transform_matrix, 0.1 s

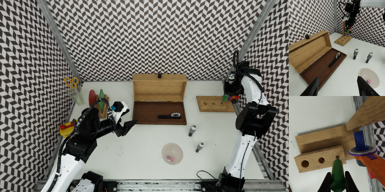R 486 -440 150, 29 -7 -95, -22 -98 0, 22. L 236 125 305, 56 -79 -26, -82 -58 -1, 64. Camera -119 57 879, 63 1 -77, 0 -100 -2
right matrix: 0.932 -0.218 0.289 0.486 -0.207 -0.976 -0.067 -0.440 0.297 0.003 -0.955 0.150; gripper: 0.022
left matrix: 0.137 -0.816 0.562 0.236 -0.217 -0.578 -0.787 0.125 0.967 -0.014 -0.256 0.305; gripper: 0.064

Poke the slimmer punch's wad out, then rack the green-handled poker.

right matrix: 0.929 -0.219 0.297 0.486 -0.206 -0.976 -0.076 -0.440 0.307 0.009 -0.952 0.148; gripper: 0.000
left matrix: 0.137 -0.816 0.562 0.236 -0.216 -0.579 -0.786 0.125 0.967 -0.014 -0.256 0.305; gripper: 0.065
